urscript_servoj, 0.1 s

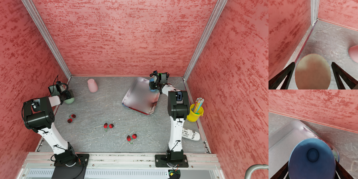R joints 3 126 89 -3 -10 -10, 585 -243 86, 73 22 -64, 30 -95 2, 79. L joints 22 109 60 7 1 0, 461 485 80, 71 26 -66, 35 -94 1, 94. Camera -147 -69 895, 63 0 -77, 1 -100 1
servoj([0.0536, 2.1978, 1.5451, -0.0569, -0.1771, -0.1779]) # right
rq_move(42) # right
servoj([0.3803, 1.8951, 1.0547, 0.1254, 0.0230, 0.0054]) # left
rq_move(2) # left

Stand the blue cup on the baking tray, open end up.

servoj([0.0522, 2.2021, 1.5431, -0.0450, -0.1798, -0.1752]) # right
rq_move(70) # right
servoj([0.3827, 1.9033, 1.0607, 0.1284, 0.0352, 0.0108]) # left
rq_move(0) # left
